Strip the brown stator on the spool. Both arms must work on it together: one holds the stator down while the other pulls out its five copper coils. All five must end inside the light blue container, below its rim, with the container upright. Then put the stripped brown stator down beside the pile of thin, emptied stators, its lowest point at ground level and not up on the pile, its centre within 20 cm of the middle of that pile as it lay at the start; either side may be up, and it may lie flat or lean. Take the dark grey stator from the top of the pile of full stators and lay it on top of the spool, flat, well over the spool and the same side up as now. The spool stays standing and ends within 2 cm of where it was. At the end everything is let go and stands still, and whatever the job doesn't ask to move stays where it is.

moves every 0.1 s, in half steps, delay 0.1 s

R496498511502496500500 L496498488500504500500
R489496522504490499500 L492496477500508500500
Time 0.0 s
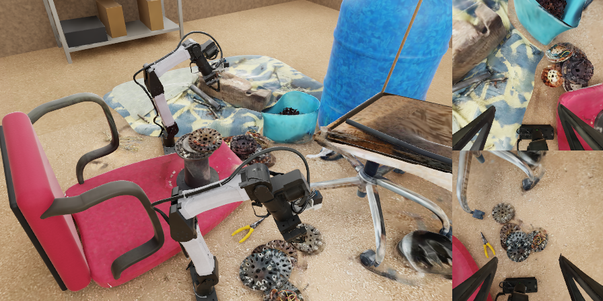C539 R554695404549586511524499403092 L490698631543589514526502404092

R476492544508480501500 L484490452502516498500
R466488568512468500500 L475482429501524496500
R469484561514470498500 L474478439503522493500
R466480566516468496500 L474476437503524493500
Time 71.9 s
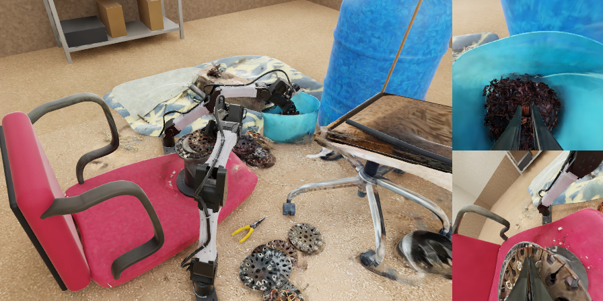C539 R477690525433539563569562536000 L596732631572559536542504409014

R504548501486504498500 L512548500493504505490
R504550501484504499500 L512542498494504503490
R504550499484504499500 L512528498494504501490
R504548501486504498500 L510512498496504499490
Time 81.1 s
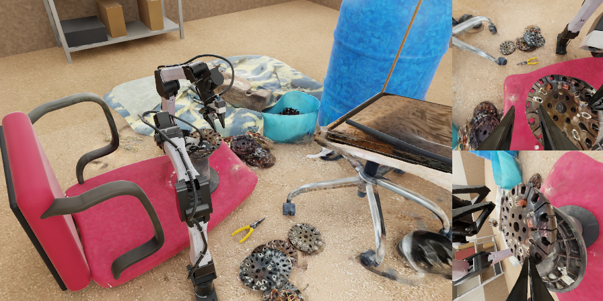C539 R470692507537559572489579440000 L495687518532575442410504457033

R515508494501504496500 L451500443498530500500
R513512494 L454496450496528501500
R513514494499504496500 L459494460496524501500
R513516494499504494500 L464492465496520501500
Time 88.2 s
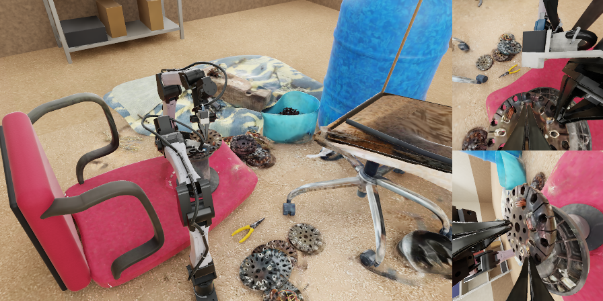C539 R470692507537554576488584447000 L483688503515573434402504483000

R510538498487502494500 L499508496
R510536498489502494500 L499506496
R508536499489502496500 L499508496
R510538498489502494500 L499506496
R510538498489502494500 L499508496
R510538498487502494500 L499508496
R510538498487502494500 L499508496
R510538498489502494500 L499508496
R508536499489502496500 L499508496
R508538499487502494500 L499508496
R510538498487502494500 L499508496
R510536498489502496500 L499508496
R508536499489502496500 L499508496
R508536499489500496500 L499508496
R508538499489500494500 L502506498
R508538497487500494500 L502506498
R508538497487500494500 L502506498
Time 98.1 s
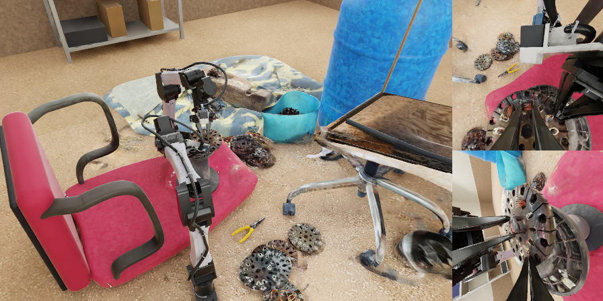C539 R470692507537554576488584447000 L483688504514573434401504484015

R506536499487500496500 L499502496
R506536499489500496500 L499502496
R506536499489500496500 L499502496
R506536499487500496500 L499502496
R508538497487500494500 L507498507500494500505
R506536499489500496500 L515492518500490500500
R506536499489500496500 L531484542498480500500
R508538497487500496500 L546474562496472499500
R508538497487500494500 L541470569495472497500
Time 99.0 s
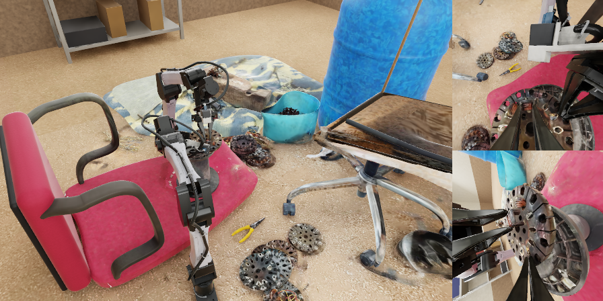C539 R470692507537554576488584447000 L486688506516573434402503479015

R508538497487500496500 L536470575495470497500
R506538499487500496500 L537476579497468496500
R506536499487500496500 L543484578500466498500
R506536499489500496500 L547490580500464498500
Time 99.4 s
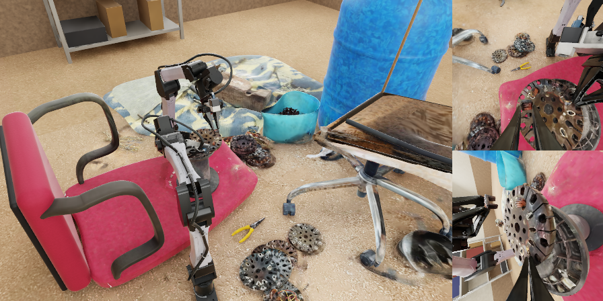C539 R470692507537554576488584447000 L494683517528571435407504465015

R506536499489500496500 L545494582500464498500
R506536499487500496500 L543496582498464498500
R508538497487500494500 L543496582497464496500
R506536499489500496500 L543498584497462496500
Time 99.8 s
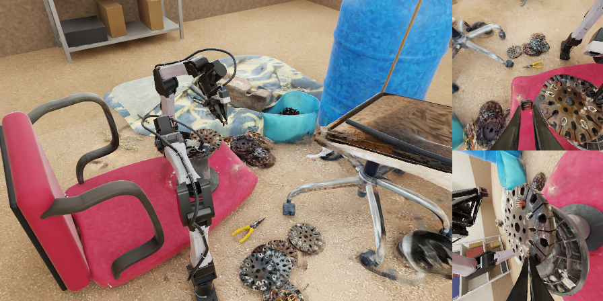C539 R470692507537554576488584447000 L502681529540569440414504448015

R506536499489500496500 L541502581500464498500
R508538497487500496500 L541506581500462500500
R508538497487500494500 L543508582500462498500
R506538497487500496500 L541508579500462498500
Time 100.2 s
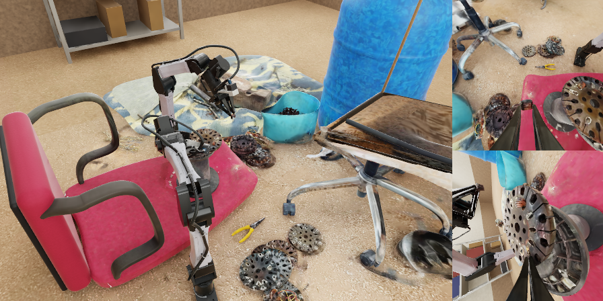C539 R470692507537554576488584447000 L510681540552567447425504434015

R506538499487500496500 L539510581500462498500
R506536499489500496500 L541510583500462498500
R506536499489500496500 L539512583500464498500
R508538497487500496500 L541514581500464498500
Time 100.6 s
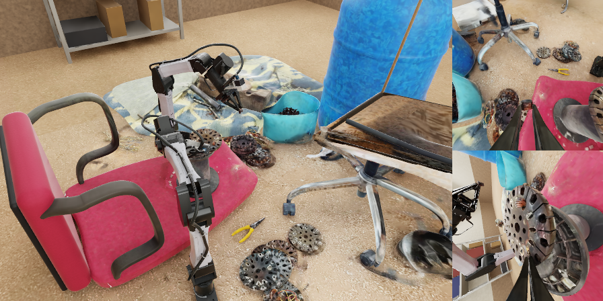C539 R470692507537554576488584447000 L519682552562565456439505421015

R508538497487500494500 L541516581500462498500
R508538499487500496500 L539516579500464498500
R506536499487500496500 L539518581500464500500
R506536499487500496500 L541520583500464500500
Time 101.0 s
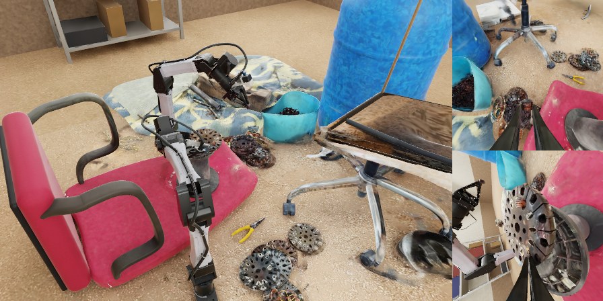C539 R470692507537554576488584447000 L527683563570563467454504411015

R506536499489500496500 L543522578500464500500
R506536499489500496500 L546532578500464502500
R506536499487500496500 L550542577500464502500
R508538497487500494500 L552548575501466504500
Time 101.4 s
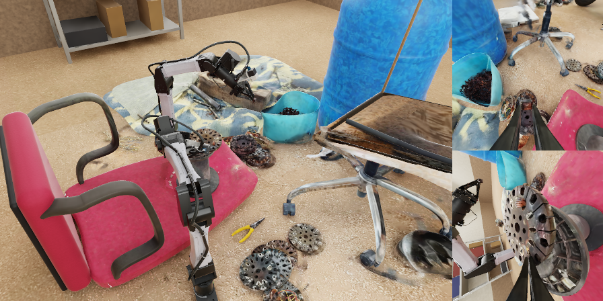C539 R470692507537554576488584447000 L535682575578559478470504405015

R506536499489500496500 L552552575503466506500
R506536499489500496500 L552548577503466506500
R508538497487500496500 L550548575501468504500
R508538497487500494500 L552546575501468504500
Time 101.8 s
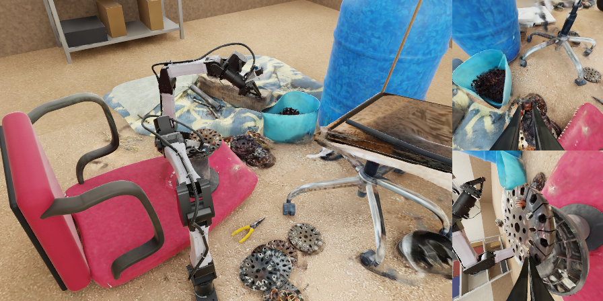C539 R470692507537554576488584447000 L544686585581558490485504401015

R508538497487500496500 L552546575501468504500
R508536499487500496500 L552546571501470504500
R506536499487500496500 L554536573502470500500
R506536499489500496500 L556526572501470496500
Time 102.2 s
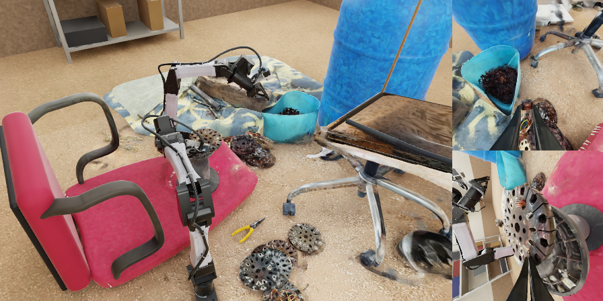C539 R470692507537554576488584447000 L553693596581559501499503400015

R506536499489500496500 L553518571501472496500
R508538499487500496500 L555522570501472496500
R508538497487500496500 L557524570501472496500
R508538499487500496500 L557524566501474496500
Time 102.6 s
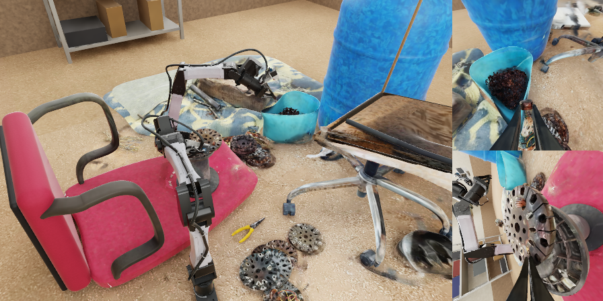C539 R470692507537554576488584447000 L563697605582556511511503401015

R506536499487500496500 L557526566502474498500
R506536499487500496500 L561526565501474496500
R506536499489500496500 L558524564501476496500
R506536499489500496500 L560528561501476496500
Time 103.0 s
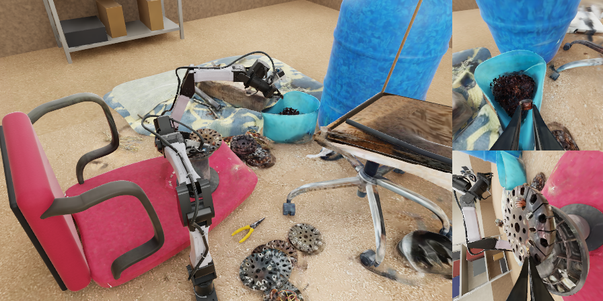C539 R470692507537554576488584447000 L573702614581555519521503402015

R508536499487500496500 L562528561501476496500
R508538497487500494500 L562528557501476496500
R506536499489500496500 L559536556501478496500
R506536499489500496500 L559542556500478498500
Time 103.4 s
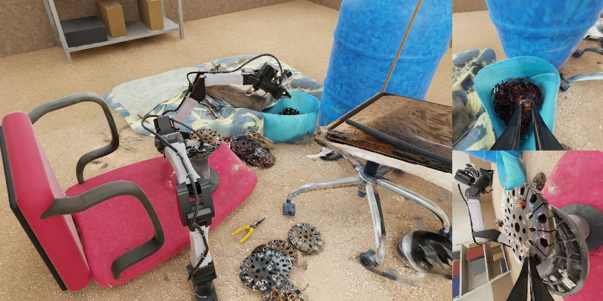C539 R470692507537554576488584447000 L585706622581552526530502405015

R508538497487500496500 L552544551500480500500
R508538497487500496500 L541562542499484504500
R508538497487500496500 L530574534499486508500
R508538499487500496500 L521572529499488508500
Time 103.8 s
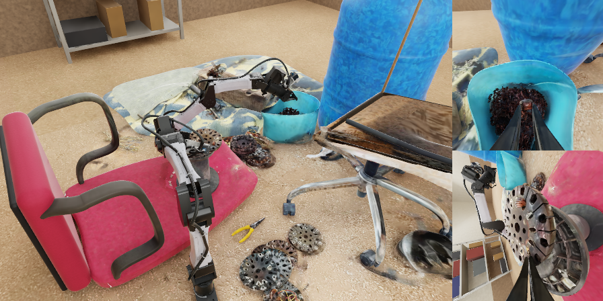C539 R470692507537554576488584447000 L594713627580552531536500407015

R508538499487500496500 L514580524498490510500
R506536499489500496500 L510586523498492512500
R506536499489500496500 L509584521498494510500
R508538499487500496500 L509580519498494510500
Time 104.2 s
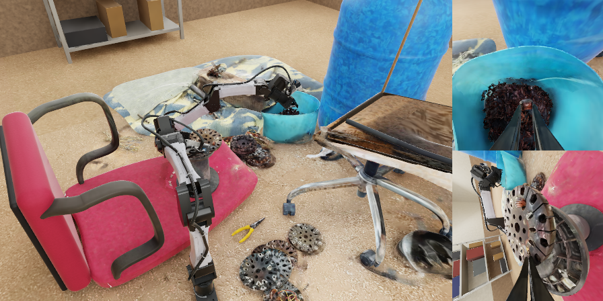C539 R470692507537554576488584447000 L597726629576557532538501408015

R508538497487500496500 L506576515498494510500
R508538497487500496500 L504572514498496510500
R508536499487500496500 L504560512497496509500
R506536499487500496500 L502544512497496507500
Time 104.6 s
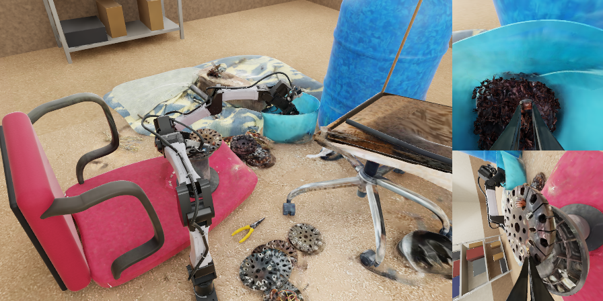C539 R470692507537554576488584447000 L598736630573560532539502408015

R506536499489500496500 L502536512
R506536499489500496500 L500534510
R508536499487500496500 L500532510
R508538497487500494500 L500538510499498506500
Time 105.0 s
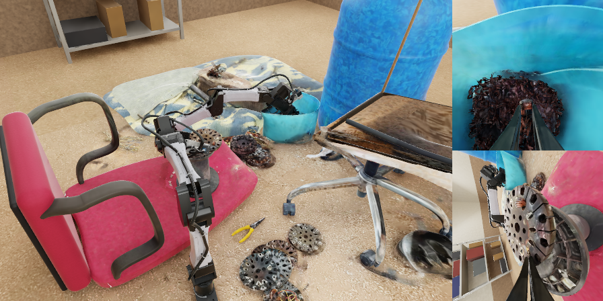C539 R470692507537554576488584447000 L599739631573561532540501408015

R506536499489500496500 L497548509498498510500
R506536499489500496500 L498550510498498510500
R508538497487500496500 L497538509499498506500
R508538497487500494500 L497522509
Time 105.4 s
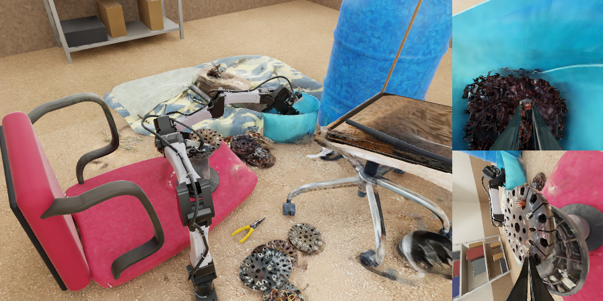C539 R470692507537554576488584447000 L599743631571562532540502408015

R508538499487500496500 L495516507
R508538499487500496500 L493516507
R508536499487500496500 L493516507
R506536499487500496500 L493514507
R506536499489500496500 L493514507
R506536499489500496500 L493514507
R506536499487500496500 L493514507
R508538497487500496500 L493514507
R506536499489500496500 L493514507
R506536499489500496500 L493514507
R508538497487500496500 L493514507
R508538497487500496500 L493514507
R508538499487500496500 L493514507
R508538499487500496500 L493514507
R506536499487500496500 L495514507
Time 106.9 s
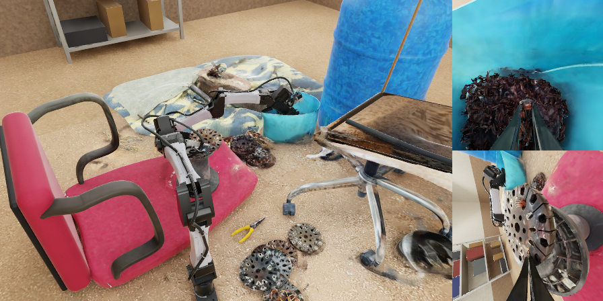C539 R470692507537554576488584447000 L599743631571562532540502408015

R506536499487500496500 L495512505
R506536499489500496500 L495512505
R506536499489500496500 L495512505
R508538499487500496500 L495512505
R508538497487500496500 L495512505
R506538499487500496500 L495512505
R506536499487500496500 L495512505
R506536499489500496500 L495512505
R506536499489500496500 L495512505499498504520
R508538499487500496500 L496508503498498502520
R508538497487500496500 L498504502498498502511
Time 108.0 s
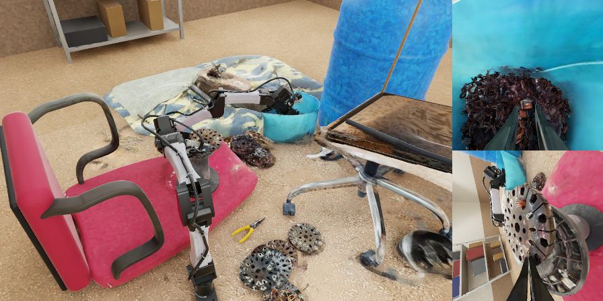C539 R470692507537554576488584447000 L599744632571563532540502408028

R506538499487500496500
R508538499487500496500
R506536499489500496500 L502504502
R506536499489500496500 L500492500502500498500
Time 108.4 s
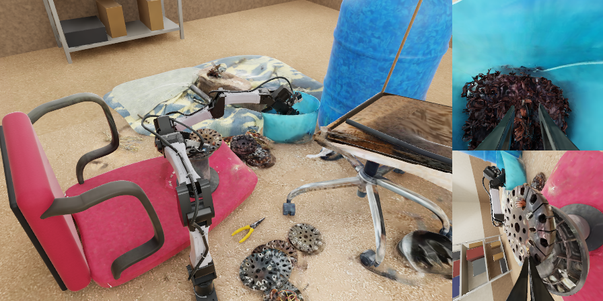C539 R470692507537554576488584447000 L599744632570564532540502409034

R508538499487500496500 L498478500
R508538497487500496500 L490442498503500493500
R508538497487500496500 L485396494506500487500
R506538499487500496500 L483352493509500480500
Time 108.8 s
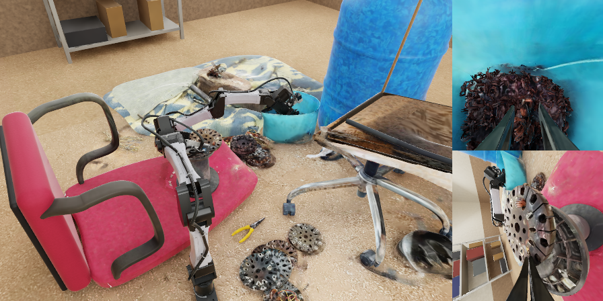C539 R470692507537554576488584447000 L598745632569565532540502409034

R506538499487500496500 L487356494509500478500
R506536499489500496500 L485344492511500478500
R506536499489500496500 L471356484509500482500
R508538499487500496500 L460356480510500484500
